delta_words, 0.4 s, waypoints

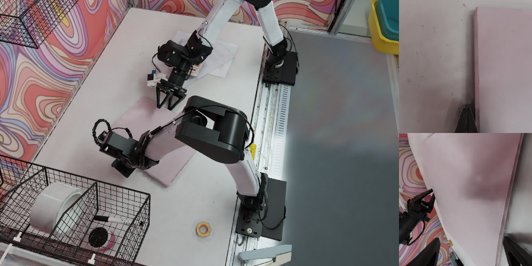R -130 769 569, -42 59 -69, 38 80 46, 76. L -256 796 364, -48 82 31, 55 1 83, 0. Camera 810, 0 86 51, 100 0 0

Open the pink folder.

R left 14 up 33 near 11 tipnear 3 tipleft 5 open 1 L right 3 up 2 away 4 cw 1 tipright 1
